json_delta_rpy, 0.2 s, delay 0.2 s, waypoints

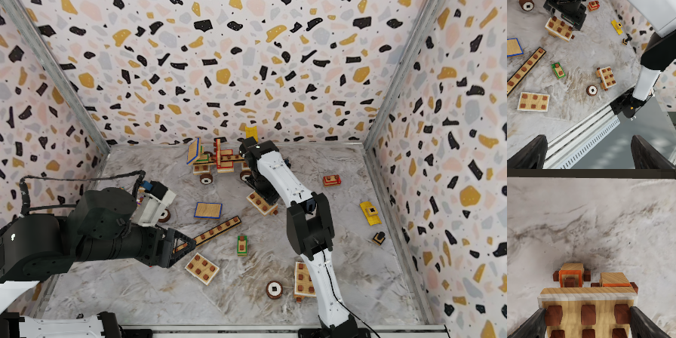R 428 -125 98, 12 -8 -99, -74 -67 -3, 77. L 136 64 368, 35 -61 -71, -45 -77 44, 77. Camera -118 -107 907, 63 2 -77, 0 -100 -3

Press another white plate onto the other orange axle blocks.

{"right": {"position": {"x": -1.9, "y": -4.0, "z": -19.9}, "rotation": {"roll": -1.0, "pitch": 1.0, "yaw": 0.0}, "grip": 0.38}, "left": {"position": {"x": 0.7, "y": 0.0, "z": -1.0}, "rotation": {"roll": -0.1, "pitch": 0.0, "yaw": 0.1}, "grip": 0.83}}
